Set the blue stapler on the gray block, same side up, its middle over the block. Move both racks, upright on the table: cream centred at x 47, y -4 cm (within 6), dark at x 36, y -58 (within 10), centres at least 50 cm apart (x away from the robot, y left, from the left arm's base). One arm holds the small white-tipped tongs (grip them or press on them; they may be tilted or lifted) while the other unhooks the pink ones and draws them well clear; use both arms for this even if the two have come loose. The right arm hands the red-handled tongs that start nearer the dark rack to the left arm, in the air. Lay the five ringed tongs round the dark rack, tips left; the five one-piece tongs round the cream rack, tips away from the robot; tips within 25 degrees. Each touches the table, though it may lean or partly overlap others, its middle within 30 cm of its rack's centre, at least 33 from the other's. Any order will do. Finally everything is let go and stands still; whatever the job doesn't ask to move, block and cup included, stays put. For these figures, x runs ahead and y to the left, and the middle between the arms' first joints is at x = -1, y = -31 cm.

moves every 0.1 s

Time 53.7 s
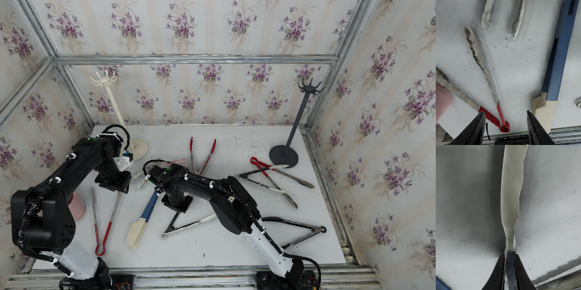C549 R467721349495600497589503454008 L412691358501600499598499480047

R500508499
R500508499
R500508499
R500493499
R500478499
R500469499
R501455498 L512505504499500500500
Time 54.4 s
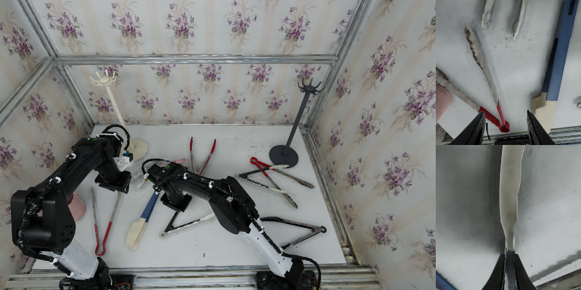C549 R466719349496600496589502454008 L412691358501600499598499480047

R503444497 L524510508497501500500
R505443496 L530512510496500501500
R512448492500498499492 L533513511496499501500
R518453488499495499492 L534512511496497501500
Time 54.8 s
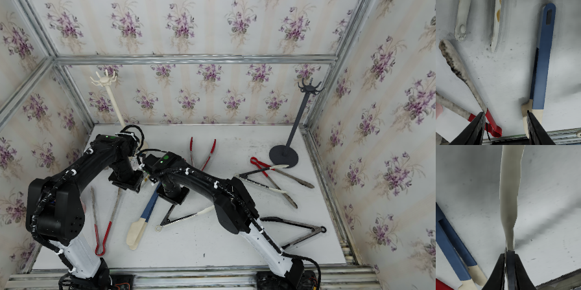C549 R465707350495600497589504454008 L423695361500600495597499476047

R520461488499495499492 L529510509497497501500
R525461486503489503492 L530511508496497501500
R530462484505485506492 L532511507495497501500
R527465486507485508492 L529509506495497501500
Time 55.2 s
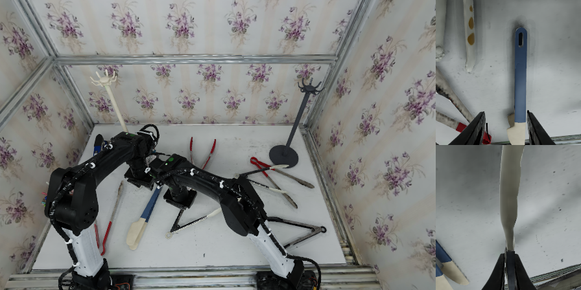C549 R474705344500600493592498462008 L434699366499600493597499475047

R522467491510481513492 L517506500495497501500
R524474492512478515492 L504503494496496501500
R530479488513474514492 L498500492496496500500
R528477490515472515492 L497500494497497500500
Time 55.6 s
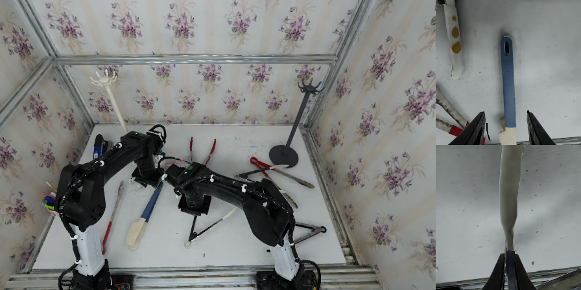C549 R487704338494600497598505480008 L438700367498600491597499476047

R522477493515471515492 L497500494497498500500
R520479494515471513492 L497500494497498500500
R518481495514470510492 L497500495497498500500
R518483494513470508492 L497500496
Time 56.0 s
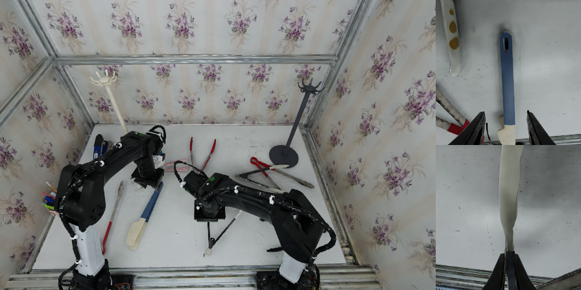C549 R496704334488599502599512504008 L438700366498599490597499477047

R517483494512470506492 L498500498
R516484495511470505492 L498501499
R514485495510469503492
R513486495509469502492
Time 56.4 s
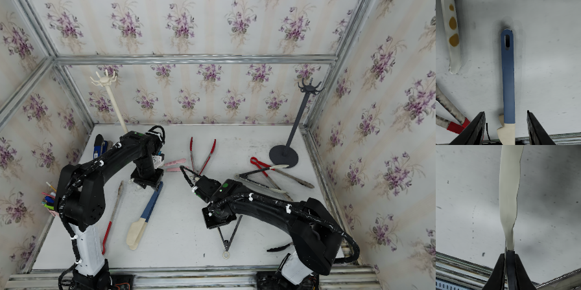C549 R504704331487599504593511534008 L437700365499599489597499478047

R512487495508468501492
R512487495507468500492
R512488494506468499492
R514488493505469499492
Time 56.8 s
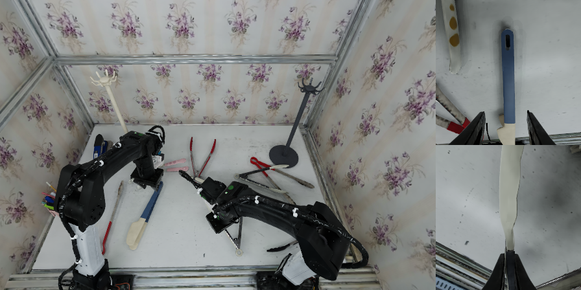C549 R508704330489599503580507560008 L437700365499599489597499478047

R515489491505469498492
R517490490504469498492
R516490490504468498492
R517490491503468498492
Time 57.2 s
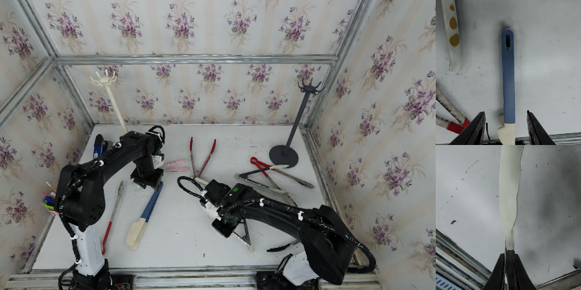C549 R512705328493600502560503580008 L437700365499599489597499478047

R517490491503468498492
R517491490503468498492
R517492489502468499492
R518492490502468499492
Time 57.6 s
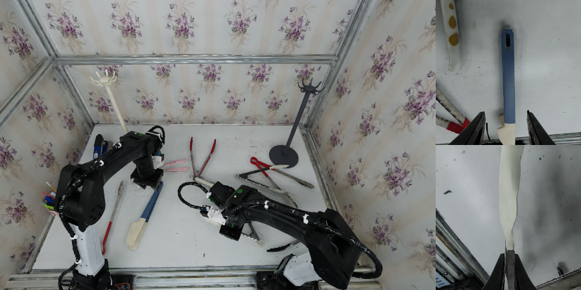C549 R517706326497600500535501593008 L437700365499599488598499478047

R518492490502469499492
R517492490501468499492
R517492489501468498492
R517493489501468498492
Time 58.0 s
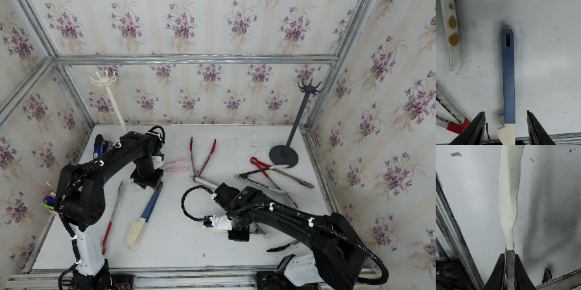C549 R521706325501600499512501599008 L437700365499599488598499478047

R513493491501476500492
R513493492501478500492
R512492493501480500492
R512493493501480500492
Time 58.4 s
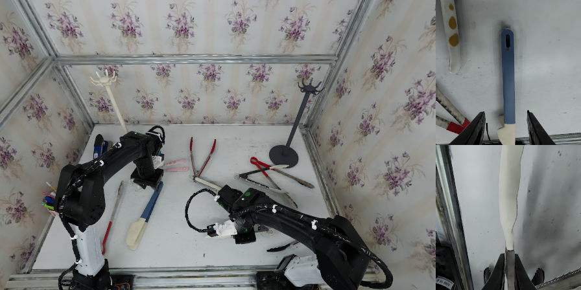C549 R524707323504600498487502599008 L437700365499599488597499478047

R510492494501485501492
R510492494500486501492
R510492493500485501492
R511493492500484501492
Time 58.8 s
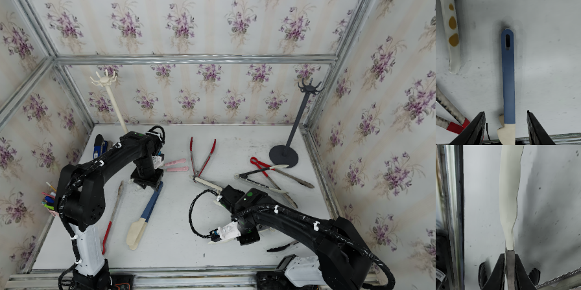C549 R526707323506600498476503597008 L437700365499599488597499478047

R511493491500484501492
R508493493500488501492
R506492495501492501492
R504493496501495502492
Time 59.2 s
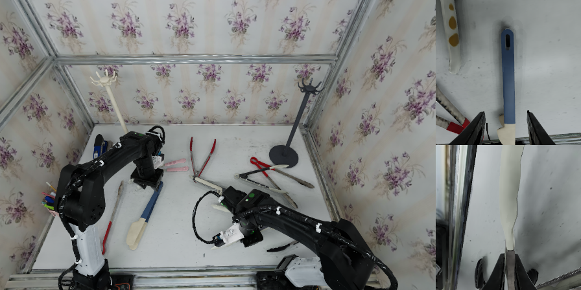C549 R528707322507600498465504594008 L437700365499599488597499478047

R504493496501497502492
R503492496501498502492
R503492496
R502493496
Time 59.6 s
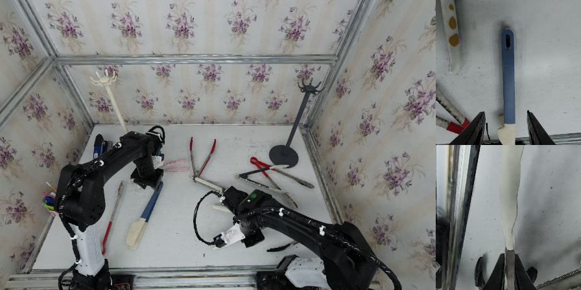C549 R528706321506600499464503593008 L437700365499599488598499478047

R502496497
R501499498
hold
hold
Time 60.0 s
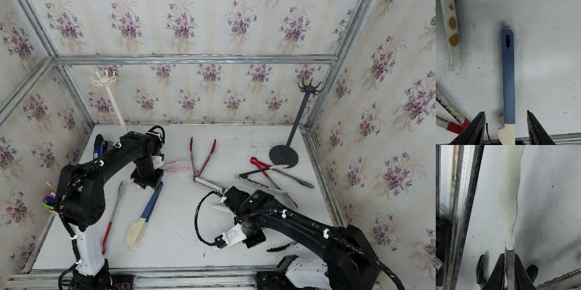C549 R529705321506600499463503593008 L437700365499599488598499478047

hold
L501514499
L501529498
R499515499 L501539497
R499530500 L502541500
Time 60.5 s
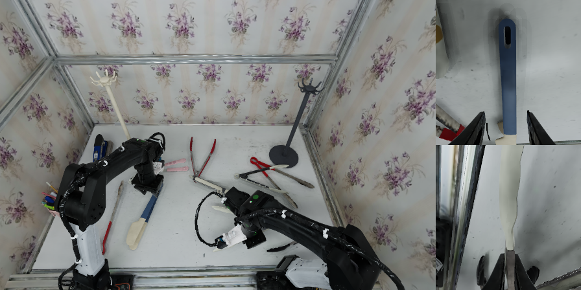C549 R529707320506600498463504593008 L436709362498599486598499478047

R499528501 L504528505503499499500
R494528505 L505523507504499499500
R490528509504500504492 L505520507504499499500
R491528508503500503492 L504521504503500499500
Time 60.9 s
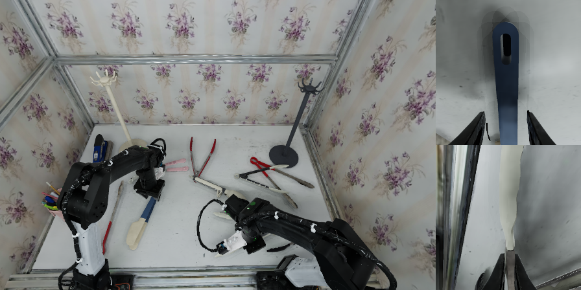C549 R531717318508600496463507593008 L436716362498599487598499479047

R492524508503500503492 L503520502
R490513509504500504492 L504513503
R492507507503500503492 L504507503
R496504503501500501526 L504505503502500500460
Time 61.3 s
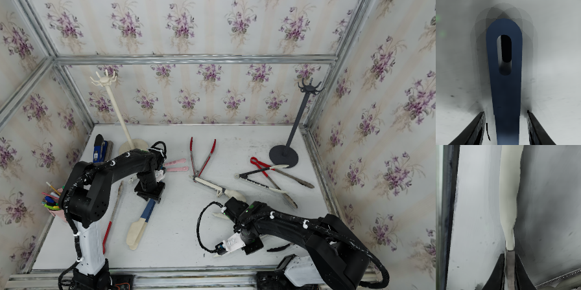C549 R529721320506600499463503593011 L436719362499599487598498479038

R497503502501500501526 L504505503502500500460
R497503502501500501520 L502503503502500501472
R497503502 L501503503501500501481
R498502501 L501503503501500501481
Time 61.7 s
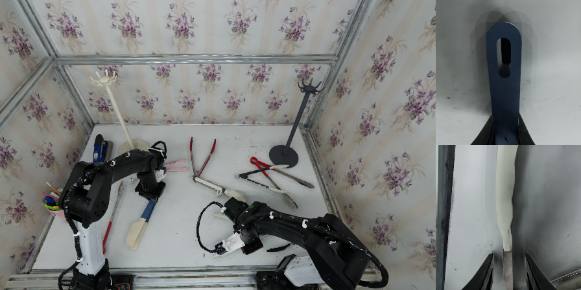C549 R529722320505600499463503593033 L437720362500599487598497479020

R498501501 L501503503501500501481
R499481500 L501484503
R500462500 L502465503
R497448505500503500521 L501446503
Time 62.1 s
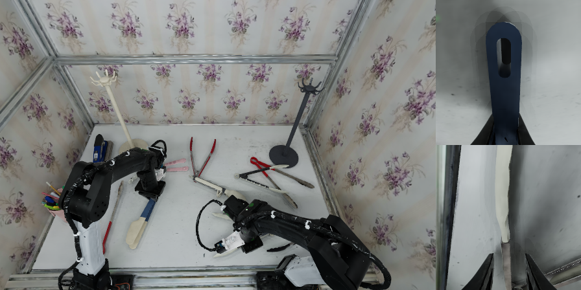C549 R528716322504600500463501593038 L437717363500599487598498479020

R496444509500505500521 L501432501
R495461516497510498511 L500434495501502501490
R495476523496515497500 L498441490500504501490
R494488523496516497500 L497456486499505501490
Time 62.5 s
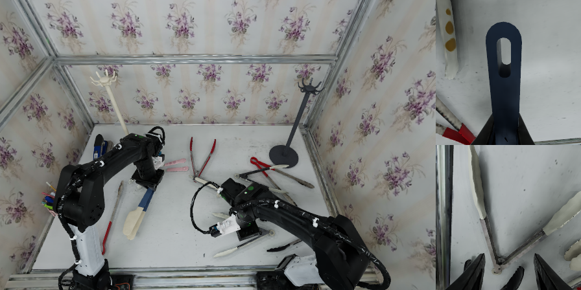C549 R524705329503600500471500596053 L438701365500600490598498478020

R490492528497517499500 L497470485499509500490
R487491532499518500500 L498478486500514499490
R485491535500519501500 L499481488502516499490
R483491537500520501500 L499485488503518498490
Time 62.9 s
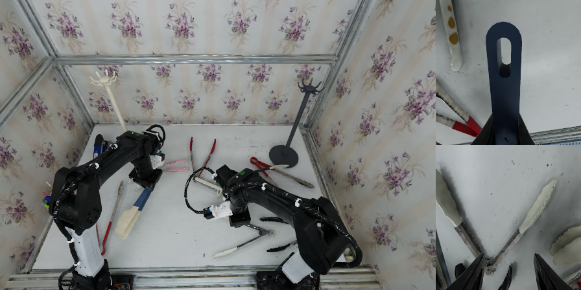C549 R520704338504600498485502599053 L437697364500599490596497471020

R483491538500520501500 L498489487503520498490
R483491537500520501500 L500491488504520498490
R484491536500520501500 L501492492505521498490
R484491536499521501500 L502492493506522497490
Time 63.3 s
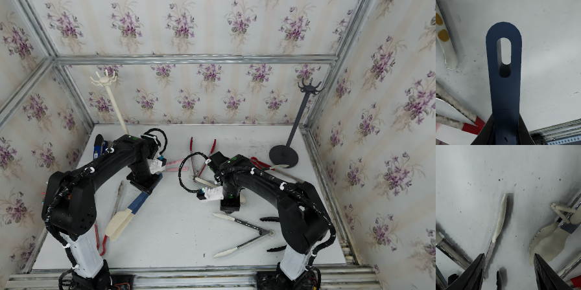C549 R514702352502600499505501600053 L436697359499600490589496454020

R485491535499520501500 L503492494506522497490
R485492536499521501500 L503492494507522497490
R486492535498521500500 L504492495507522497490
R486491534498520500500 L504492495507521498490
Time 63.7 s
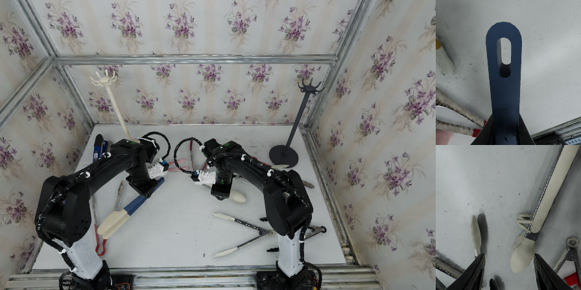C549 R507701364500600499523501597053 L435698357500600493579496438020

R486491535498521500500 L504492495507522498490
R487492534497521500500 L504493495507522498490
R488492532497521500500 L503493495507522498490
R495495519497515500500 L504493495507524498490
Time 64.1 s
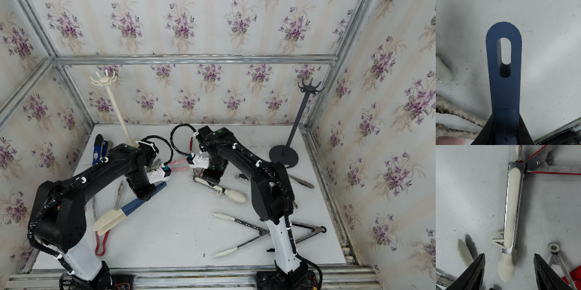C549 R501699377498600500540501592053 L435698355500600496566497425020

R502497505497510499500 L504493493507527498490
R506497496497506498500 L506494492507529498490
R504497498498504499500 L506494492508530499490
R503497500 L508494493508531499490
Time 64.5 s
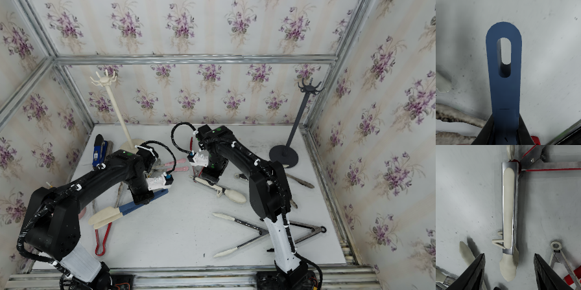C549 R502699376499600498545503589053 L435699352500600499548499412020

R502497501 L509494493507531499490
R502497501 L510494493507531499490
R501498502 L510495493507531500490
L511495492506531500490
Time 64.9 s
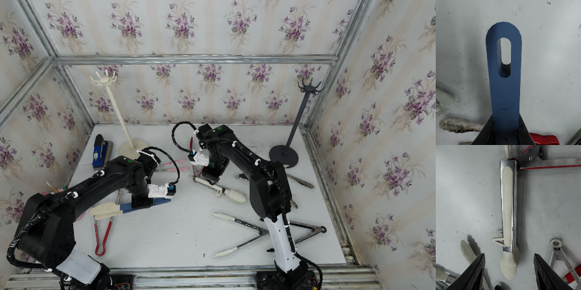C549 R502698376499600497547503588053 L438700349500600503519503402020

L512495493506530501490
L513495493506530501490
L513496492506530501490
L514495491505530501490
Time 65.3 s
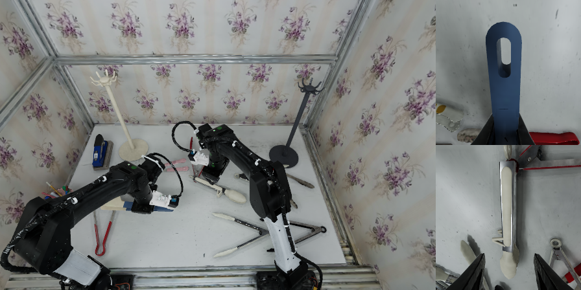C549 R502698377499600497547503588053 L441701346498600505491505401020

L515495492505530501490
L517495492504530501490
L517496491504530502490
L518496491503530502490
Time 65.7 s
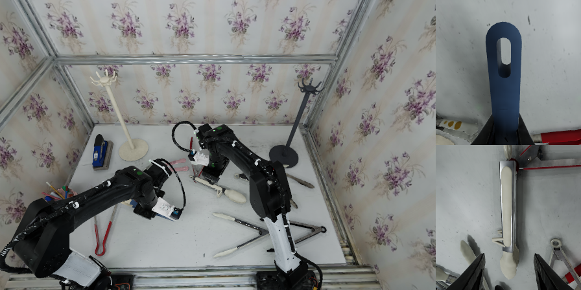C549 R502698377499600497547503588053 L446702343498600507463506407020

L518496491503530502490
L519496491502529502490
L520497490502529502490
L521498490501529503490
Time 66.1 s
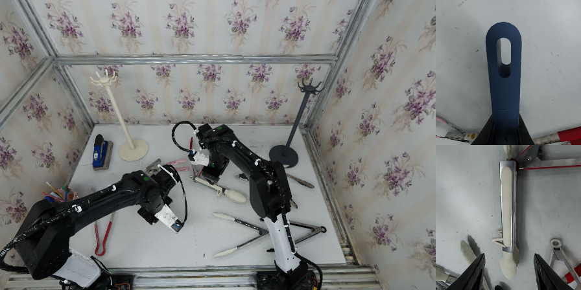C549 R502698377499600497547503588053 L452702339497600509439505421020

L521499491500529503490
L521499492500529503490
L523496493501529502490
L523494494501528501490
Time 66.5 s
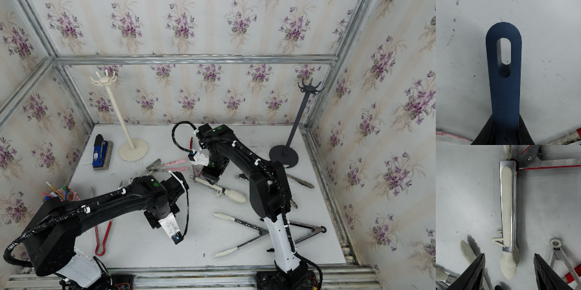C549 R502698377499600497547503588053 L458704335494600508420500440020

L521494495501525501490
L518494497501521501490
L513494498501515500490
L512493498501513500490
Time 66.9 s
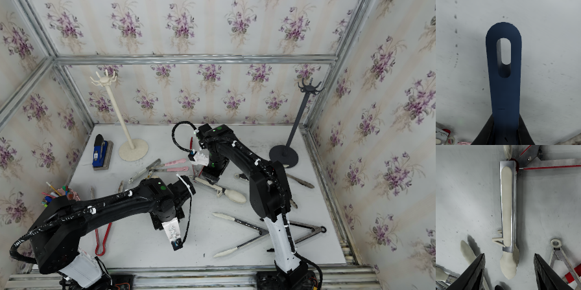C549 R502698377499600497547503588053 L461704334494599508411498455020

L512493498501513500490
L514494497501514500490
L514494497500515500490
L512494497500513500490
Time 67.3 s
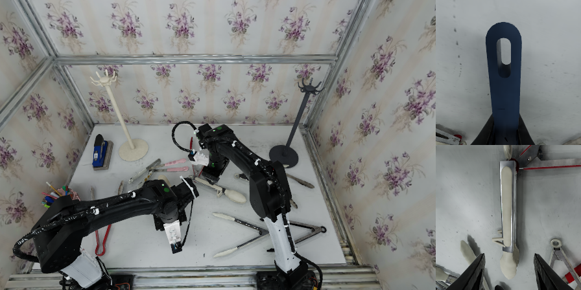C549 R502698377499600497547503588053 L464705332494599509406497466020

L510493499500510500490
L507493499501506499490
L506493499501504499490
L505493499501503499490
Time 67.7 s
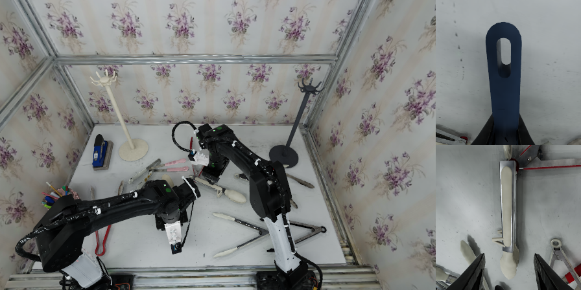C549 R502698377499600497547503588053 L465705332494599509405497470020

L505493499500503499490
L504494499
L503495499
L500498498
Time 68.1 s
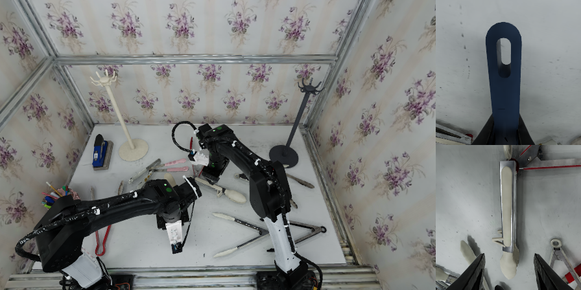C549 R502698377499600497547503588053 L466703332495599510404498472020

L499499498
hold
hold
hold
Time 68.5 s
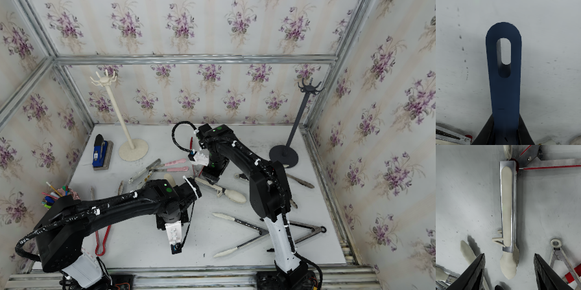C549 R502698377499600497547503588053 L466703332494599509404497473020

hold
hold
R501515498
R502529497500502500500
R503540496 L501514500
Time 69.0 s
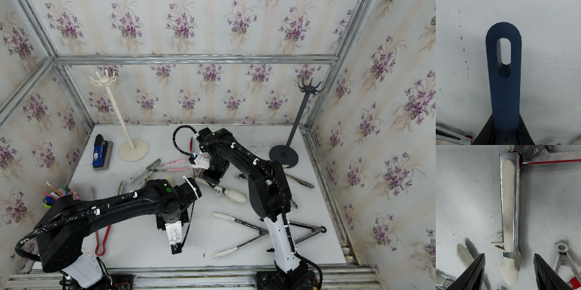C549 R503705375500600495547505588053 L466703332494599509404497473020

R500538500502502501500 L501529500
R496522505504502502500 L500529500
R495518507504502503500 L499536500
R495518506503501502500 L501538501
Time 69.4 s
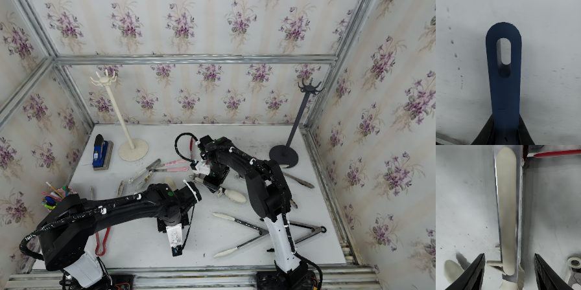C549 R503713375499600496548504588053 L466710332495599509404497473020

R497522502 L501537501
R498522500 L500533501
R499516499 L502521502
R499509499 L501514501
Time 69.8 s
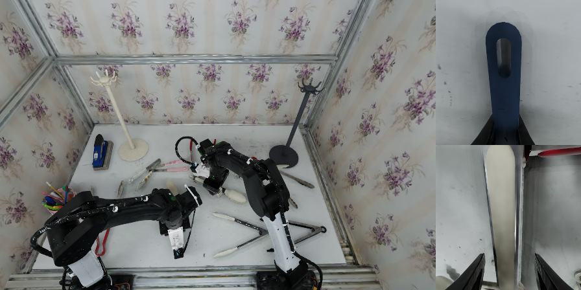C549 R503718376499600497548503587053 L467717332495599510404498472020

R499504499501501500460 L499511500501500500525
R500503498500501500460 L497511498500500501525
R501503497500500500465 L496511497499500502521
R501503496499500499478 L495510497
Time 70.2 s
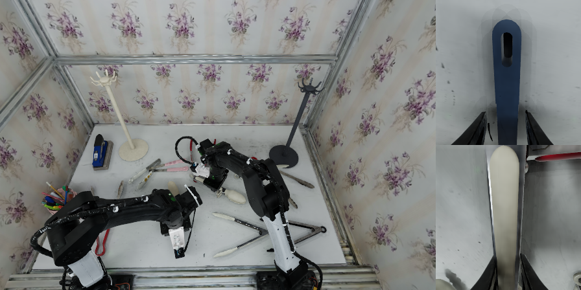C549 R503718377498600498549503587022 L467717333497599511404500472044

R501503496499500499478 L495509497
R501503496499500499478 L496506498
R501483496 L499484497
R502463497 L501463496
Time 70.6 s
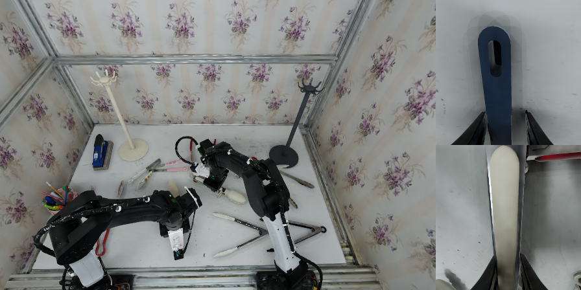C549 R503718376499600497549503587022 L466718331494599509404497473044

R504453496499505499490 L500449498501498500500
R504445497500509500490 L500441502502495498500
R508455495501516501490 L492455508501488498500
R512462492501521501490 L485471513500482499500
